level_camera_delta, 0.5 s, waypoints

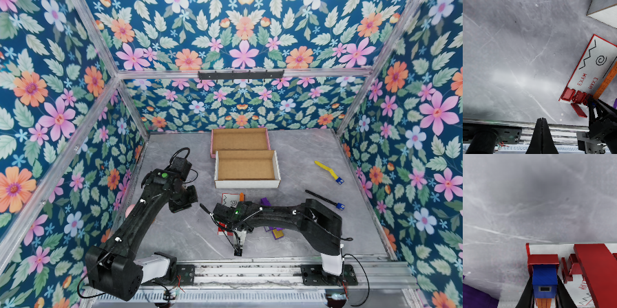R 24 883 287, 1 97 23, -100 -1 8, 21. L -175 749 325, 14 98 11, 95 -17 28, 0. Camera 910, -1 79 61, 100 2 0

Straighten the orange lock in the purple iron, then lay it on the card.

R500508501500502500515 L500500500500500500500
